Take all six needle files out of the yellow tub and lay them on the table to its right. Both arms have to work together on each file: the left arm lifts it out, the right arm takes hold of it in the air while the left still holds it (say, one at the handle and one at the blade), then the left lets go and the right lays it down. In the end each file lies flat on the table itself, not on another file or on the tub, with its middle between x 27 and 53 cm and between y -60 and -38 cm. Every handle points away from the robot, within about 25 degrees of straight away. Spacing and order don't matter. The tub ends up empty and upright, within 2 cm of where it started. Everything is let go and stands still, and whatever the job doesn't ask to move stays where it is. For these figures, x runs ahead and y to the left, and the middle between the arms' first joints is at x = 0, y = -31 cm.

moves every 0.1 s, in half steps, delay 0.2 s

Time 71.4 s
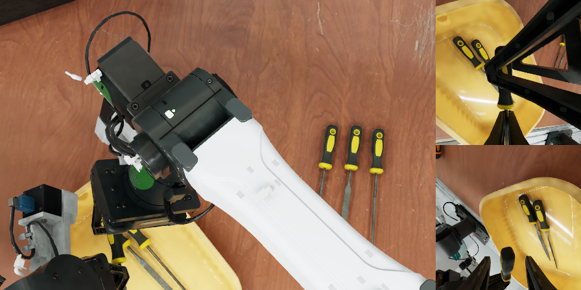C574 R471662274450582470580556521041 L475662262542584534585450517005

R496498501506502499500
hold
R500494502
R499486504
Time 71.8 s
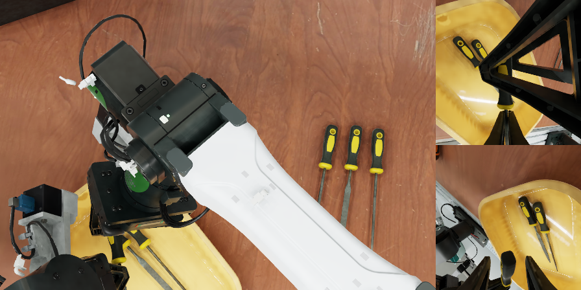C574 R471664274452583472581554521041 L475662262542584534585450517005

R498484502
R500484502
R500484500
R500486500
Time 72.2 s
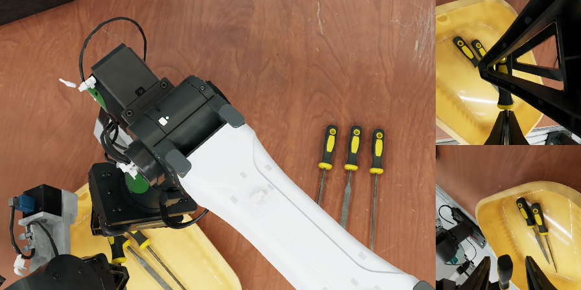C574 R471664274452583472582554521041 L475662262542584534585450517005

R500490500
R500496500
hold
hold
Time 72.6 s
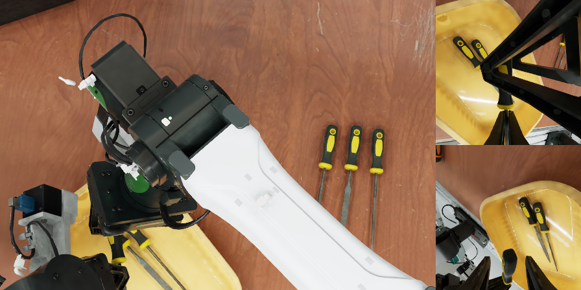C574 R471662274451583473581555522042 L475662262542584534585450517005

hold
R502504500500498498460
R502504500500498498460
R502504500498500500479
R500504500498498500483
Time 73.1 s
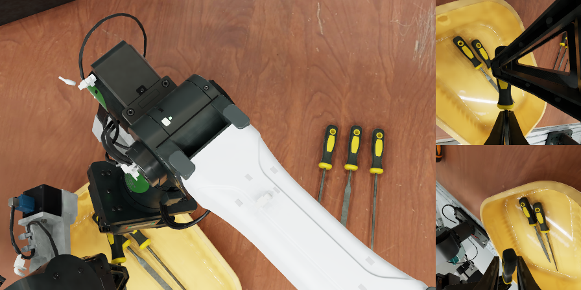C574 R471662275451583474581554522017 L474662262542584534585451517005

R500504500498498500483
R500504500498498500483
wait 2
R500504500 L500500500500500500514
R500504498 L500500500498500500510
R500506498 L500502498498500500507
